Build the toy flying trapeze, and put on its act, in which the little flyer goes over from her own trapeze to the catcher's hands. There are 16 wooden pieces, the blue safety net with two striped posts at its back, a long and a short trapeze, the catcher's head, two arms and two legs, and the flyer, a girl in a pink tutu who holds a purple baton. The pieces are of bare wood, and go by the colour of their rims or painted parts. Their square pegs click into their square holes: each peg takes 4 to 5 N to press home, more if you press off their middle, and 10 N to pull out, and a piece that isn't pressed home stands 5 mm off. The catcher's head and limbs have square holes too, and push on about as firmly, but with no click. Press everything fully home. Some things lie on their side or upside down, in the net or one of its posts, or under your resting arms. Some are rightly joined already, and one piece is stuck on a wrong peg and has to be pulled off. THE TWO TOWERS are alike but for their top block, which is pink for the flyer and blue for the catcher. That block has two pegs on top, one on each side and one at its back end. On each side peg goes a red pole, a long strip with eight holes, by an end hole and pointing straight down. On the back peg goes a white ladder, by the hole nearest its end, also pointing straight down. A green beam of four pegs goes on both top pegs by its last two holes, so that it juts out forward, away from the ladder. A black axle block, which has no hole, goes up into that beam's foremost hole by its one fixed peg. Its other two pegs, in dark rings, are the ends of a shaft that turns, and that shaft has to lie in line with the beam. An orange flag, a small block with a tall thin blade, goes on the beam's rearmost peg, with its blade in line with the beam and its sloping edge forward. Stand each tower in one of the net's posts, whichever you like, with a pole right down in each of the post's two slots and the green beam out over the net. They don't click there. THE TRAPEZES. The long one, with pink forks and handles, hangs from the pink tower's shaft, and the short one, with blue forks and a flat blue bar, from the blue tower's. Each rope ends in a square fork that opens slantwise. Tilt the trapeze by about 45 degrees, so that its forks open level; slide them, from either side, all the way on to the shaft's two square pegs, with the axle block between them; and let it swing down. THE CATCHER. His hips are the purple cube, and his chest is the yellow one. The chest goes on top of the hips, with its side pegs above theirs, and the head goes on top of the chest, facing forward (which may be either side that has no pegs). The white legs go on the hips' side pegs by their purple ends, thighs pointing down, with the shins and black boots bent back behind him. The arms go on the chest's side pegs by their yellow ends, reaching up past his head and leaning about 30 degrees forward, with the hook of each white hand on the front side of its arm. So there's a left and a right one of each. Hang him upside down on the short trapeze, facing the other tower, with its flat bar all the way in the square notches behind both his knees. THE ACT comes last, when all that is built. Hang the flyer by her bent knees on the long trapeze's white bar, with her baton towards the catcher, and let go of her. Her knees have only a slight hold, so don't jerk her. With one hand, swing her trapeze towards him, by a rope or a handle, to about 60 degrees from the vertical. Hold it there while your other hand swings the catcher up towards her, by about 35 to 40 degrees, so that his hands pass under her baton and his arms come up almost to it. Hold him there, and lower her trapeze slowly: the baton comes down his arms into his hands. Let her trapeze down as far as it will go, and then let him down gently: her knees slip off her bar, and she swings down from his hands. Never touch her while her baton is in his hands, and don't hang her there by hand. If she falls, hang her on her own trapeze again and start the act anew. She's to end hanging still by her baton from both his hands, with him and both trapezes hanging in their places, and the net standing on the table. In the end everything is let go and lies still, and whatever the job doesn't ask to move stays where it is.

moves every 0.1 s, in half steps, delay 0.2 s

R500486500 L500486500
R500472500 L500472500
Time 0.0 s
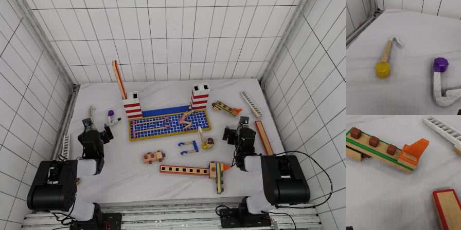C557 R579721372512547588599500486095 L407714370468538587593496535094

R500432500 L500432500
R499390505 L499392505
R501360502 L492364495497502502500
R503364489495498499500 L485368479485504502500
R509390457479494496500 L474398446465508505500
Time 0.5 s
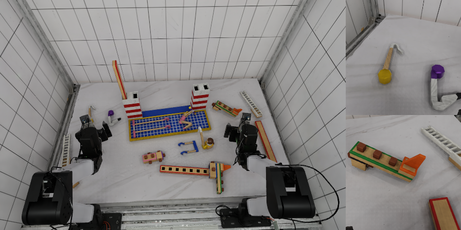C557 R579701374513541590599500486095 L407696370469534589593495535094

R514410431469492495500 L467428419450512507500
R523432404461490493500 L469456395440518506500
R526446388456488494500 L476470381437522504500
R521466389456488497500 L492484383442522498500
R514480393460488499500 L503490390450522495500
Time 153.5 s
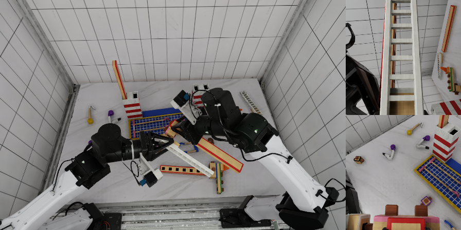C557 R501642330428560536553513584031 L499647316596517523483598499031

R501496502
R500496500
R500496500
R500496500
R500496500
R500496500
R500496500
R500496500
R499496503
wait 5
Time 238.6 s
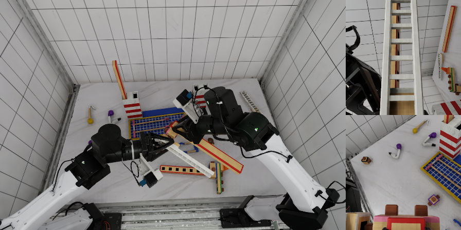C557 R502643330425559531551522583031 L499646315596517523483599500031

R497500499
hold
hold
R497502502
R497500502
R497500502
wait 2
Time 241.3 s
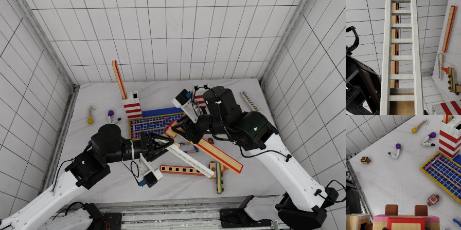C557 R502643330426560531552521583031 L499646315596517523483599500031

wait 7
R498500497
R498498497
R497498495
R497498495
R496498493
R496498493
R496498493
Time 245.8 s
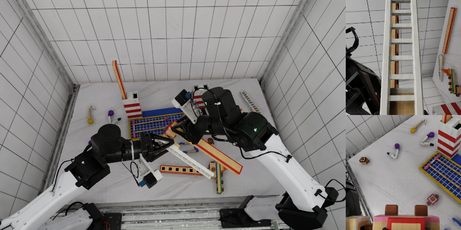C557 R501643329427560532553521582031 L499646315596516522483599500031

hold
hold
hold
hold
R500500500
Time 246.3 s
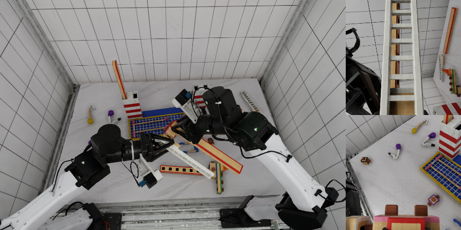C557 R501643329426559531552521583031 L499646315596516522483599500031

hold
hold
R503500501
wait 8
R503500501
R504500502
R504500502
hold
hold
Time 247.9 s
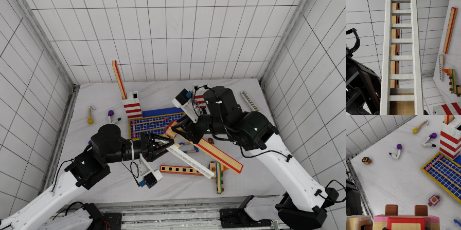C557 R502642330425559531551522583031 L499646315596516522483599500031

hold
hold
R502500499
hold
hold
hold
R501500497
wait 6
R501500497
R501500497
R500500496
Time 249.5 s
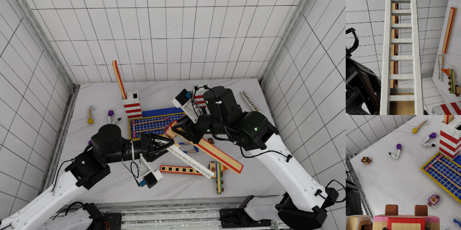C557 R502643329426559531552521583031 L499647315596517522483599499031

hold
hold
hold
hold
hold
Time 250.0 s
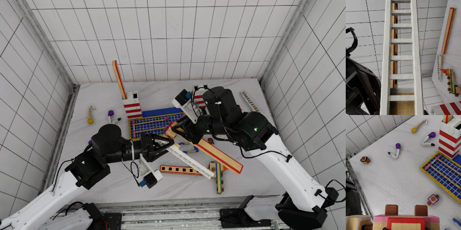C557 R502643329426560532552521583031 L499647315596517522483598499031

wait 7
R498500497
R498502497
R498502497
R496502498
R496502498
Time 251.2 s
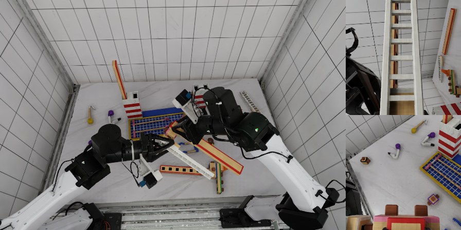C557 R502642329426560532553521582031 L500646314596517521483599500031

R496502498
R496502498
R496502498
R496502498
R496504498
R496504498
R496502498
R496502498
R496502498
R496502498
R496502498
R495504496497494502490
R493506493497492502490
R493506493496492500490
R493506493496492500490
R495504496496496500490
R496502498498498501490
R496502498
R496502498
R496502498
R496504498
R496502498
R496502498
R496502498
R496504498
R496502498
R496502498
R496502498
R496502498
R496502498
R493504493496494500490
R491506489494490501490
R491504489494490501490
R491504489494490501490
R494504494496494500490
R496502498497498499490
R496502498
R496502498
R496502498
R496502498
R496502498
R496502498
R496502498
R496502498
R496502498
R496502498
R496502498
R496502498
R496502498
R496502498
R496502498
R496502498
R496502498
R496502498497496499490
R496502498
R496502498
R496502498
R496502498
R496502498497494499490
R496502498497494499490
R495502496497494499490
R495504496497494499490
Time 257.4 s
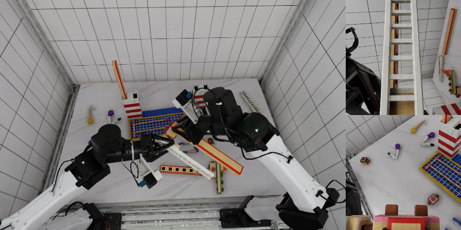C557 R502642329427560532553521582031 L499646315596517521483599500031

R495502496498494501490
R495504496497494499490
R495504496497492499490
R495504496497492499490
R495504496497492499490
R495504496497494499490
R495504496496494500490
R495504496496494500490
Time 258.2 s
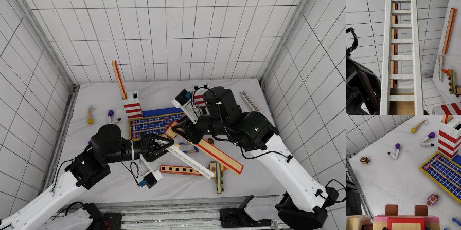C557 R502642329426560532552520583031 L499646315596517521483599500031

R495504496496494500490
R497504495496494500490
R497504495496494500490
R497504495496494500490
R497504495496494500490
R497504495496494500490
R497504495496494500490
R497504495496494500490
R497504495496494500490
R497504495496494500490
R495506491494490501490
R493506488494488501490
R493506488494488501490
R493506488494488501490
R495504491496492500490
R497502495497496499490
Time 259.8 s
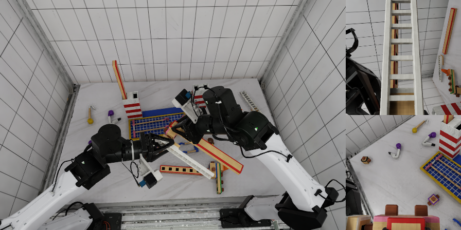C557 R502642329426560531552521583031 L499646315596517521483599500031

R497502495
R497502495
R497502495
R497502495
R497502495
R497502495
R497502495
R497502495
R497502495
R497502495
R497502495
R497504495
R497504495
R496506490496494498490
R496510486493492497490
R496510486493492497490
R496510486493492497490
R496506490497494499490
R497502495500496500490
R497502495
R497502495
R497502495
R497502495
R497502495
R497502495
R497502495
R497502495
R497502495
R497502495
R497502495
R497502495
R497502495
R497502495
R497502495
R497502495
R497502495
R497502495
R497502495
R497502495
R497502495
R497502495
R497502495
R497502495
R497502495
R497502495
R497502495
R497502495
R495504491497494499490
R494504490496492500490
R494504490496492500490
R494504490496494500490
R496504493
R497502495497496499490
R497502495
R497502495
R497502495
R497502495
R497502495
R497502495
R497502495
R497502495
R497502495
R497502495
R497502495
R497502495
R497502495
R495504491496494500490
R492504486494492501490
R492504486494492501490
R492504486494492501490
R495504491496494500490
R497502495497496499490
R497502495
R497502495
R497502495
R497502495
R497502495
R497502495
R497502495
R497502495
R497502495
R497502495
R497502495
R497502495
R497502495
R497502495
R497502495
R497502495
R497502495
R497502495
R497502495
R497502495
R497502495
R497502495
R497502495
R497502495
R497502495
R497502495
R497502495
R497502495
R497502495
R497502495
R497502495
R496504493
R495504489496494500490
R495504489496494500490
R495504489496494500490
R496504493497496499490
R497502495
R497502495
R497502495
R497502495
R497502495
R497502495
R497502495
R497502495
R497502495
R497502495
R497502495
R497502495
R497502495
R497502495
R496504490496494500490
R493504485494492501490
R493504485494492501490
R494504487494492501490
R495504491496494500490
R497502495497498499490
R497502495
R497502495
R497502495
R497502495
R497502495
R497502495
R497502495
R497502495
R497502495
R497502495
R497502495
R497502495
R497502495
R497502495
R497502495
R497502495
R497502495
R497502495
R497502495
R497502495
R497502495
R497502495
R497502495
R497502495
R497502495
R497502495
R497502495
R497502495
R496504493497496499490
R494506490496494500490
R494506490496494500490
R494506490496494500490
R496504493497496499490
R497502495
R497502495
R497502495
R497502495
R497502495
R497502495
R497502495
R497502495
R497502495
R497502495
R497502495
R497502495
R497502495
R497502495
R496504490496494500490
R495508484493492500490
R497508483493492500490
R497508483493492500490
R497508483493492500490
R496506490496494500490
R497502495497498499490
R497502495
R497502495
R497502495
R497502495
R497502495
R497502495
R497502495
R497502495
R497502495
R497502495
R497502495
R497502495
R497502495
R497502495
R497502495
R497502495
R497502495
R497502495
R497502495
R497502495
R497502495
R497502495
R497502495
R497502495
R497502495
R497502495
R497502495
R497502495
R497502495
R495504491497496499490
R495504489496494500490
R495504489496494500490
R495504489496494500490
R496504493497496499490
R497502495
R497502495
R497502495
R497502495
R497502495
R497502495
R497502495
R497502495
R497502495
R497502495
R497502495
R497502495
R497502495
R497502495
R495504489496496500490
R495508484493494500490
R495508484493492500490
R495508484493492500490
R495508484493492500490
R495504489495496499490
R497502495497498499490
R497502495
R497502495
R497502495
R497502495
R497502495
R497502495
R497502495
R497502495
R497502495
R497502495
R497502495
R497502495
R497502495
R497502495
R497502495
R497502495
R497502495
R497502495
R497502495
R497502495
R497502495
R497502495
R497502495
R497502495
R497502495
R497502495
R497502495
R497502495
R497502495
R495504491
R495506489496494500490
R495506489496494500490
R495506489496494500490
R496504493497496499490
R497502495
R497502495
R497502495
R497502495
R497502495
R497502495
R497502495
R497502495
R497502495
R497502495
R497502495
R497502495
R497502495
R497502495
R495506489495496499490
R495508484493494500490
R495508484493494500490
R495508484493494500490
R495508484493494500490
R496506490495496499490
R497502495497498499490
R497502495
R497502495
R497502495
R497502495
R497502495
R497502495
R497502495
R497502495
R497502495
R497502495
R497502495
R497502495
R497502495
R497502495
R497502495
R497502495
R497502495
R497502495
R497502495
R497502495
R497502495
R497502495
R497502495
R497502495
R497502495
R497502495
R497502495
R497502495
R497502495
R495504491
R495506489495496499490
R495506489495496499490
R495506489495496499490
R496504493497496499490
R497502495497498499490
R497502495
R497502495
R497502495
R497502495
R497502495
R497502495
R497502495
R497502495
R497502495
R497502495
R497502495
R497502495
R497502495
R497506488495496499490
R497508483493494500490
R497508483493494500490
R497508483492494498490
R497508483493494500490
R497506488495496499490
R497502495497498499490
R497502495
R497502495
R497502495
R497502495
R497502495
R497502495
R497502495
R497502495
R497502495
R497502495
R497502495
R497502495
R497502495
R497502495
R497502495
R497502495
R496502493
R496502493
R495502491
R495502491
R494502490
R494502490
R495502489
R495502489
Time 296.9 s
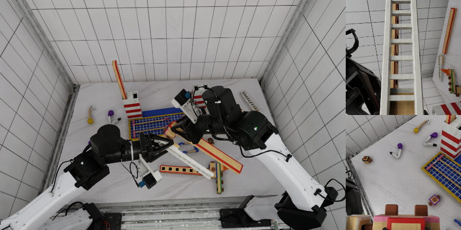C557 R501642329426560530551521584031 L499646314596517522483599500031

R495502489
R495502489
R495502489 L501496502
R495502489 L501496502
R495502489 L501496502
R496502490 L501496502
R496502490 L501496502
R495502489 L501496502
R495502489 L501496502
R496502490 L501496502
R496502490 L503496501
R496502490 L503496501
R496502490 L501496502
R496502490 L501496502
R496502490 L501496502
R495502489 L501496502
R495502489 L501496502
R495502489 L503496501
R495502489 L503496501
R494500487 L501496502
R493502485 L501496502
R493500485 L501496502
R492500484 L504496502
R492500484 L504494502
R494500483 L504494502
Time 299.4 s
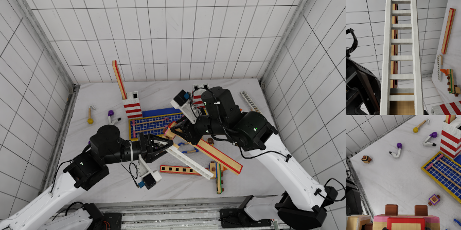C557 R501642329426560531551520583031 L499647314596517522483598499031

R494500483 L504494502
R494498483 L504492502
R494498483 L504494502
R494498483 L504492502
R494498483 L504492502
R494498483 L504492502
R494498483 L504492502
R494498483 L504492502
R494498483 L504492502
R494498483 L504492502
R494498483 L504492502
R494498483 L504492502
R494498483495496503490 L504492502
R494498483 L504492502
R494498483 L504492502
R494498483495498503490 L504492502
R493498481 L504492502
R493498481 L504492502
R493498481495496503490 L504492502
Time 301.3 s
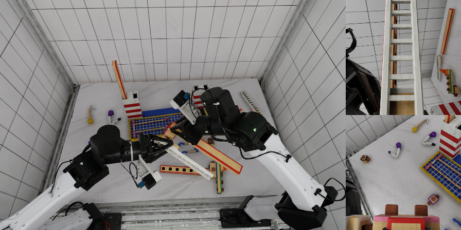C557 R501643329427560531552519583031 L499647314596517522482598499031

R492498479495496503490 L504492502
R492498479495496503490 L504492502
R491498477495496503490 L504492502
R491498477495496503490 L504492502
R491498477495496503490 L504492502
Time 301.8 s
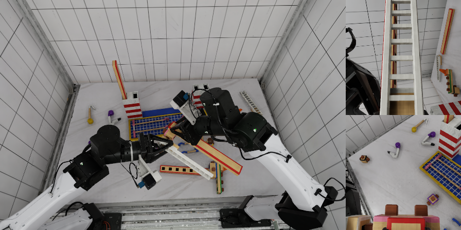C557 R501643328427561532552519583031 L499647314596518521482598499031

R491498477493496504490 L504492502
R490498476493496504490 L504492502
R490498476493494504490 L505492504
R490498476493494504490 L505492504
R490498476493494504490 L505492504
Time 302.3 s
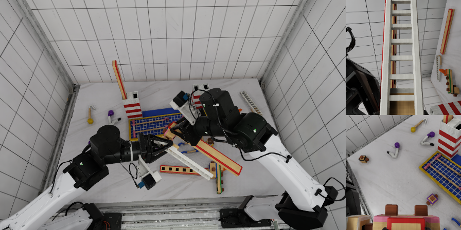C557 R501643328428561533553518583031 L499647314596518521482598499031

R491498477493494504490 L505492504
R491498477493494504490 L505492504
R491498477493494504490 L505492504
R490498476493494504490 L505492504
R491498477493494504490 L505492504
R491498477493494504490 L505492504
R490498476493494504490 L505492504
R491498477493494504490 L505492504
R491498477493494504490 L505492504
R491498477493494504490 L505492504
R491498477493494504490 L505492504
R492498479493494504490 L505492504
R493500481493494504490 L505492504
R494500483493494504490 L505492504
R495500484493494504490 L505492504
R495500484493494504490 L505492504
R495500484493494504490 L505492504
R495500484493494504490 L505492504
R495500484493494504490 L505492504
R495500484493494504490 L505492504
R495500484493494504490 L505492504
R495500484493494504490 L505492504
R495500484493494504490 L505492504
R495500484493494504490 L505492504
R495500484493494504490 L505492504
R495500484493494504490 L505492504
R495500484493494504490 L505492504
R495500484493494504490 L505492504
R492504479490492506490 L505492504
R492508475487490506490 L505492504
R491512470484490505490 L505492504
R491512470485490507490 L505490504
R491510470485490507490 L505490504
R492502479491492505490 L505488504
R494494487495494503490 L505488504504500495490
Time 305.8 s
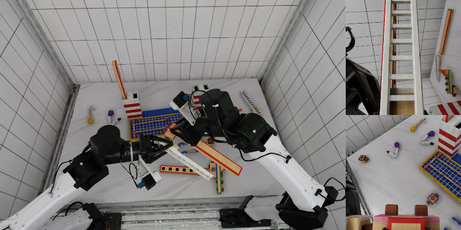C557 R501643328428561533553519582031 L498647314596518521482598498031

R494494487495494503490 L505486504504500495490
R493494485495492503490 L505486504504500495490
R493496485495492503490 L505488504504500495490
R493496485495492503490 L505488504
R493498485495492503490 L505488504
R494498487495494503490 L505488504
